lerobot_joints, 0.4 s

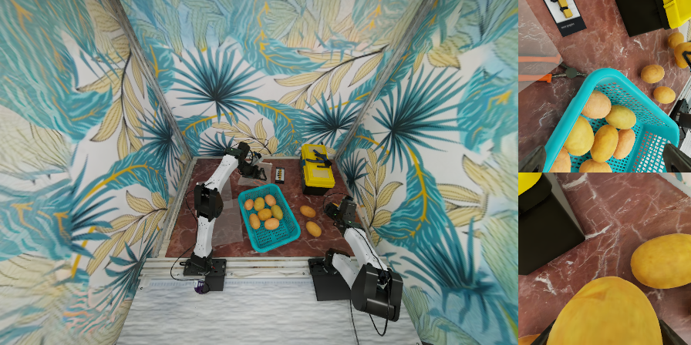R joints -17 54 23 -13 1 22, 267 -380 92, 67 -20 -72, -51 -82 -25, 71. L joints -21 125 127 -75 37 5, 411 42 202, -2 -64 -77, -51 -66 56, 92. Camera -107 58 905, 62 -2 -78, -1 -100 2
{"right_j1.pos": -16.5, "right_j2.pos": 54.1, "right_j3.pos": 22.7, "right_j4.pos": -13.4, "right_j5.pos": 1.2, "right_j6.pos": 22.0, "right_grip.pos": 76, "left_j1.pos": -20.6, "left_j2.pos": 125.4, "left_j3.pos": 126.5, "left_j4.pos": -74.6, "left_j5.pos": 37.0, "left_j6.pos": 4.9, "left_grip.pos": 99}

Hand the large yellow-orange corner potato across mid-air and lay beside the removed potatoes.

{"right_j1.pos": -11.9, "right_j2.pos": 65.5, "right_j3.pos": 15.4, "right_j4.pos": 3.1, "right_j5.pos": 10.0, "right_j6.pos": 24.3, "right_grip.pos": 32, "left_j1.pos": -16.4, "left_j2.pos": 130.7, "left_j3.pos": 128.5, "left_j4.pos": -76.1, "left_j5.pos": 35.3, "left_j6.pos": 29.6, "left_grip.pos": 100}
